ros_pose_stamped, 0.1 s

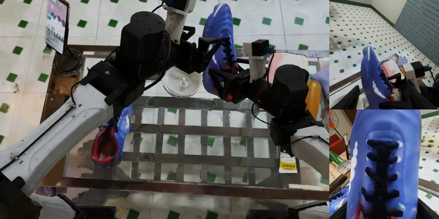R 368 -103 176, 70 66 -27, 55 -74 -38, 81. L 375 -44 299, 59 -72 -37, -62 -70 35, 74. Camera 0 0 869, 35 6 -94, 2 -100 -5
right_pose: {position: {x: 0.3683, y: -0.1034, z: 0.1756}, orientation: {x: -0.784, y: -0.139, z: -0.504, w: 0.335}}
right_gripper: {position: 0.0810}
left_pose: {position: {x: 0.3748, y: -0.0440, z: 0.2993}, orientation: {x: 0.802, y: -0.201, z: 0.454, w: 0.333}}
left_gripper: {position: 0.0742}

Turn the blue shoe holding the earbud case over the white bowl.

right_pose: {position: {x: 0.3723, y: -0.1015, z: 0.2025}, orientation: {x: -0.755, y: -0.148, z: -0.539, w: 0.342}}
right_gripper: {position: 0.0404}
left_pose: {position: {x: 0.3748, y: -0.0440, z: 0.2992}, orientation: {x: 0.802, y: -0.201, z: 0.454, w: 0.333}}
